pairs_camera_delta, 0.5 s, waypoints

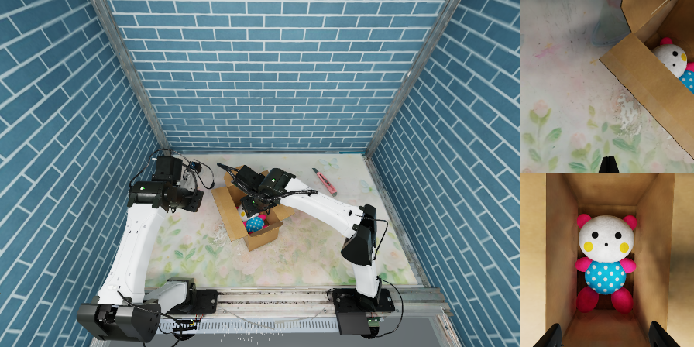R -16 116 767, -18 32 93, 90 -34 28, 62. L -218 88 721, 15 18 97, 96 23 -18, 0. Camera 880, 1 -64 -77

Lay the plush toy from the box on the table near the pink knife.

R: position x=+0 y=+84 z=+101 rotation rx=-12.2 ry=+4.3 rz=-5.0 grip=+1
